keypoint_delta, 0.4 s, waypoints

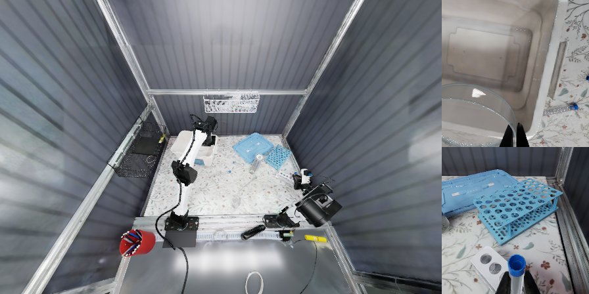R 512 795 389, -13 32 94, 99 3 13, 12. L -91 659 557, -3 94 33, 100 4 -3, 3. Camera 902, 0 77 63, 100 0 0

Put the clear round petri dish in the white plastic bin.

R501512501505498501495497499 L480508524505498501514499504
